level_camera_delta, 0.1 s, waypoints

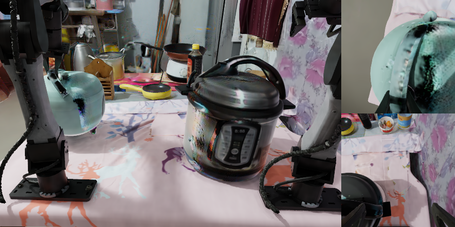R 367 64 659, 3 75 66, 100 0 -4, 93. L -375 196 757, -23 96 18, 94 18 28, 22. Camera 437, 0 41 91, 100 -1 0

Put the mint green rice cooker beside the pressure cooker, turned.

R499500501500500500499 L536502489499532500478
